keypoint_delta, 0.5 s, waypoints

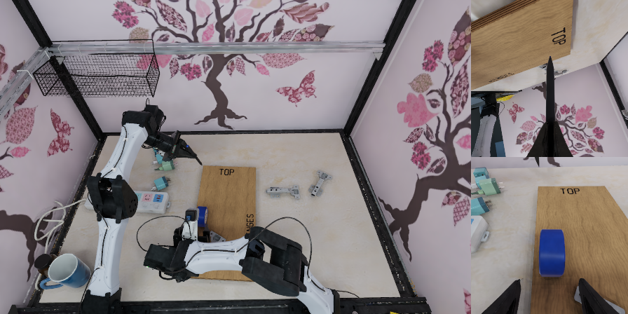R -132 804 361, 8 49 87, 100 -1 -8, 61. L -157 706 588, 81 59 -3, 24 -28 93, 8. Camera 883, -1 77 63, 100 1 0

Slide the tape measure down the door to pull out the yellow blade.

R506523552498498502506497499 L498499496501499487505493502
